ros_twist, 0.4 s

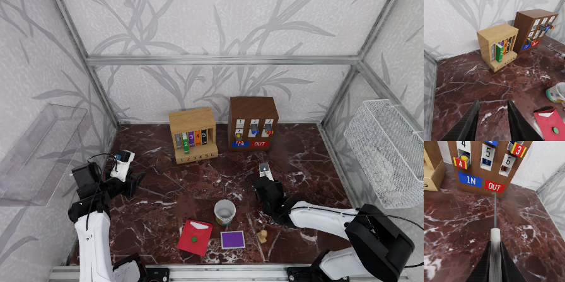R 334 -169 98, 86 -15 -49, 0 -96 29, 16. L 288 316 231, 78 -37 -50, -42 -91 1, 44. Camera -119 59 889, 64 0 -77, -1 -100 0

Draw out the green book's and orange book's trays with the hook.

right_twist: {linear: {x: 0.024, y: -0.011, z: -0.085}, angular: {x: 0.23, y: 0.02, z: -0.01}}
right_gripper: {position: 0.000}
left_twist: {linear: {x: 0.000, y: 0.000, z: 0.000}, angular: {x: 0.00, y: 0.00, z: 0.00}}
left_gripper: {position: 0.045}
